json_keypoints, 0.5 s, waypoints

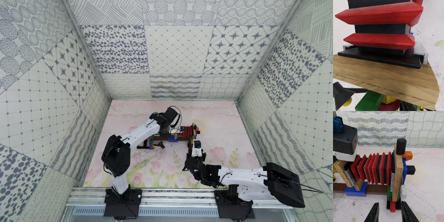R 242 -89 155, 96 3 -28, 4 -100 2, 30. L 345 67 139, 33 -11 -94, -94 1 -34, 33. Camera -95 65 906, 62 1 -78, 1 -100 0
{"right": {"points": [127.1, -93.5, 187.9, 241.4, -64.5, 154.5, 243.4, -114.2, 155.3]}, "left": {"points": [305.1, 80.5, 251.3, 320.2, 67.2, 130.1, 370.0, 66.9, 147.9]}}

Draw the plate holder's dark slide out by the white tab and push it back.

{"right": {"points": [127.0, -109.2, 178.6, 242.7, -85.2, 146.1, 242.3, -135.2, 146.3]}, "left": {"points": [306.1, 83.8, 252.8, 335.1, 69.4, 136.8, 354.0, 69.2, 143.3]}}
